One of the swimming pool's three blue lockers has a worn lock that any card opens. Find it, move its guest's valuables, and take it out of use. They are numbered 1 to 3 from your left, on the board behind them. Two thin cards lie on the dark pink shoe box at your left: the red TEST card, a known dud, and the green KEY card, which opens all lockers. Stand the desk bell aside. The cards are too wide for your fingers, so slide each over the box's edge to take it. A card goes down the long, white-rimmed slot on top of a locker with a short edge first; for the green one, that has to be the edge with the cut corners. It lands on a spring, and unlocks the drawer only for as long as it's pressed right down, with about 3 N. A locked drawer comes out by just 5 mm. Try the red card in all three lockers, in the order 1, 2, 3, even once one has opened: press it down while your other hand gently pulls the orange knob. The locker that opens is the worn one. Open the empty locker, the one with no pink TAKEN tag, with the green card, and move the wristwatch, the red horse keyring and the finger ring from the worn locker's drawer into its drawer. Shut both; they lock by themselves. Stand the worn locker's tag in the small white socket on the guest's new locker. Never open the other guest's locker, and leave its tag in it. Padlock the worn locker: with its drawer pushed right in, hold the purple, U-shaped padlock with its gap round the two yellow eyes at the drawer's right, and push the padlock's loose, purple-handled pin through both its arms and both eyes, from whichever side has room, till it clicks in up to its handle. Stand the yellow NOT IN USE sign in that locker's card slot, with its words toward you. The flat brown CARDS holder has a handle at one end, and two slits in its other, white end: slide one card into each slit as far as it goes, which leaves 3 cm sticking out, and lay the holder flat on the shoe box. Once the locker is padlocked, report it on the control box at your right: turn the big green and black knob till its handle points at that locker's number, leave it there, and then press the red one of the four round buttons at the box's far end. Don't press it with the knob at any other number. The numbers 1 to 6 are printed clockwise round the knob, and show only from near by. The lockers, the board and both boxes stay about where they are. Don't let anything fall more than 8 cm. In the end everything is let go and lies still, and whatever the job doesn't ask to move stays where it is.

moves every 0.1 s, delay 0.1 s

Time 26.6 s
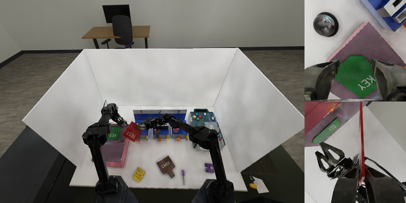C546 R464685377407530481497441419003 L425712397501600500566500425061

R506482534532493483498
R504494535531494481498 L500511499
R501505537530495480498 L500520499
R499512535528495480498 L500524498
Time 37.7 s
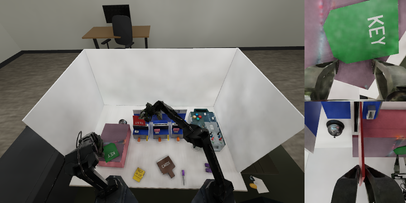C546 R466692398431572502495499400003 L404720345500600499534500406061

L507501499
L506501500500498500500
L507501500500497500500
L506501501
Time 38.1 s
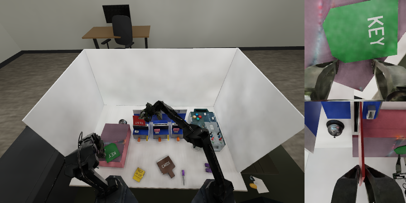C546 R466692398431572502495499400003 L405720344500600499539499408061

L504501502
L503501502
L503501502
L504501502
L503501502
L503501502
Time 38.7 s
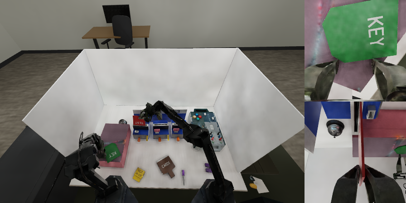C546 R466692398431572502495499400003 L406720344500600499540499408061

L502501502
L502501502
L502501502
L502501502
L501501501
L502501501
L502501501
L502501501
hold
L502501501
L502501501
hold
L502501501
L502501501
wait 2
L498500496500489500500
L496500490500478499500
L499500487501483500500
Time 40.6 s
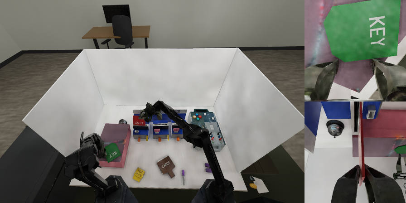C546 R466692398431572502495499400003 L406720343500600499550499413061

L503500485500492500500
L506500487
L507501488
L509500491500497500500
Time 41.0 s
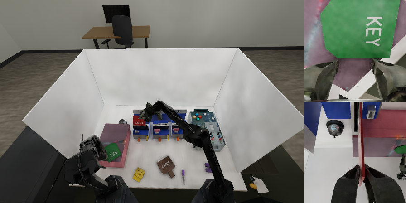C546 R466692398431572502495499400003 L407720340500600500556500417061

L511500493500494500500
L515501493500491499500
L518501494500489499500
L519500496500488500500
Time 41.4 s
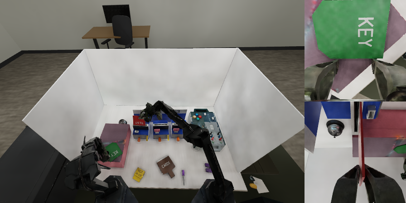C546 R466692398431572502495499400003 L413720337501600501565500424061

L519501497499487500500
L518501501499486499500
L517501504499486499500
L516501505499485499500
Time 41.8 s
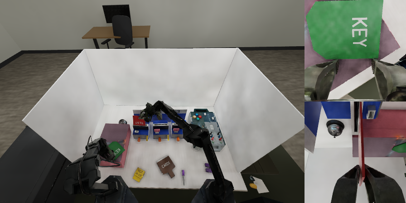C546 R466692398431572502495499400003 L419720338501600500578500437061

L515501507500485500500
L514501508499485500500
L515501510500485499500
L515500513500484499500
